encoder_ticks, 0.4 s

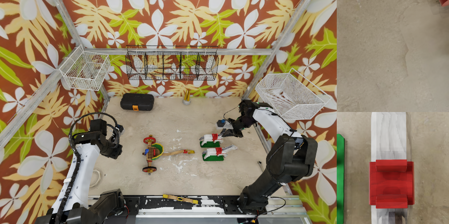R joints -5 103 85 -75 -29 -97, 326 -252 128, -1 48 -87, 100 2 0, 17. L joints 11 66 57 -67 8 31, 221 324 140, 24 -9 -97, -35 -94 0, 32. Camera -50 65 799, 63 0 -78, 0 -100 0
1989,3221,3013,1197,1717,942,17,2179,2798,2692,1283,2143,2399,32

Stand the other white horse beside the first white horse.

1978,3196,3013,1163,1707,928,0,2179,2798,2692,1283,2143,2399,32
